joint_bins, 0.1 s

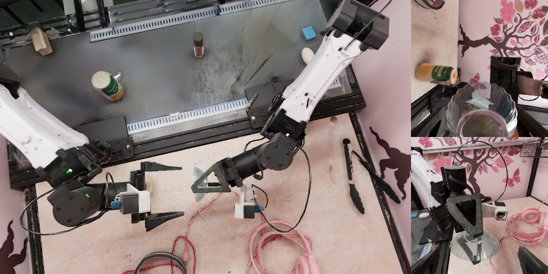R joints 30 46 27 13 -50 -1, 168 -57 269, 17 98 -8, 98 -17 -8, 91. L joints -45 61 24 31 33 -91, 170 -2 226, 20 -97 -11, 9 -9 99, 82. Camera 147 13 761, -16 4 -99, 23 97 0

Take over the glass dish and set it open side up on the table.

128 128 129 126 128 127 254 128 128 128 128 128 128 212
